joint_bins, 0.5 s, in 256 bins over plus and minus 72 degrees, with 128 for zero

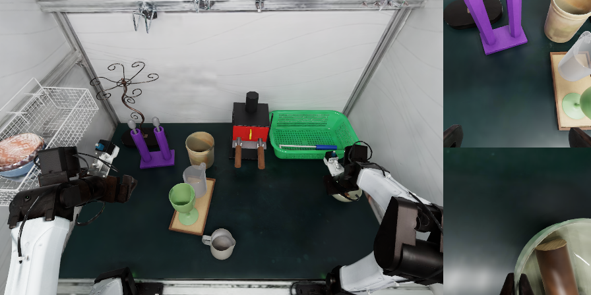R joints -16 91 57 -34 -1 -22, 345 -389 68, 37 -7 -93, 10 -99 12, 5. L joints 13 55 67 -62 17 20, 251 319 260, 66 -14 -74, -21 -98 -1, 94. Camera -78 14 792, 65 1 -76, 1 -100 -1

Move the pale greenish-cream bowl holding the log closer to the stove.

144 114 125 107 119 99 0 128 128 128 128 128 128 254
